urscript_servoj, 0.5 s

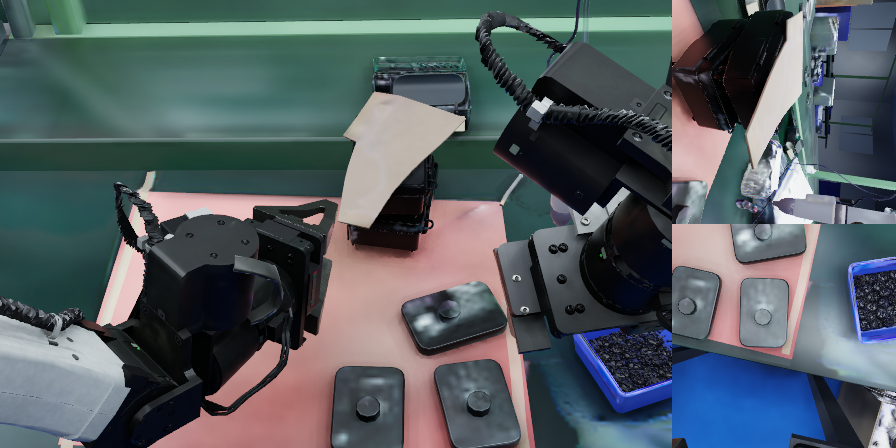R joints 56 58 69 -83 15 42, 138 -134 224, 38 10 -92, 21 -98 -2, 89. L joints -44 69 14 40 -17 -94, 281 56 144, 87 -44 -24, 21 -11 97, 56. Camera -249 1 704, 70 5 -71, 4 -100 -4
servoj([0.9802, 1.0131, 1.2010, -1.4486, 0.2653, 0.7304]) # right
rq_move(15) # right
servoj([-0.7693, 1.2018, 0.2512, 0.7024, -0.2928, -1.6369]) # left
rq_move(102) # left

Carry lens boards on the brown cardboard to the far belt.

servoj([0.9904, 1.0023, 1.1875, -1.4467, 0.2895, 0.7454]) # right
rq_move(16) # right
servoj([-0.7730, 1.2046, 0.2413, 0.7520, -0.3060, -1.6353]) # left
